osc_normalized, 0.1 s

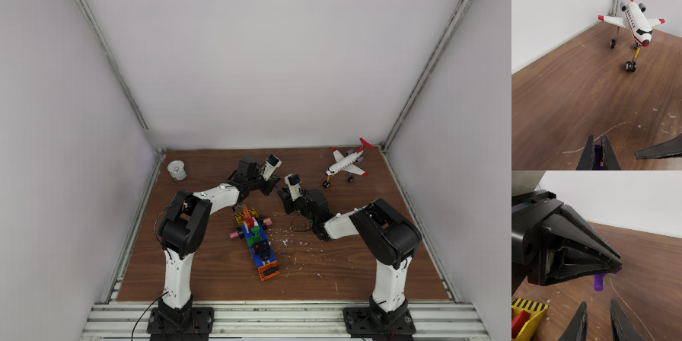R 425 -34 95, 76 59 -28, 58 -81 -11, 25. L 475 -16 112, 49 -73 -48, -81 -58 4, 8. Camera -110 37 879, 64 3 -77, 1 -100 -4

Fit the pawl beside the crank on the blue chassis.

[0.011, 0.009, -0.005, 0.004, 0.001, -0.004, 0.47, 0.000, 0.000, 0.000, 0.000, 0.000, 0.000, 0.92]
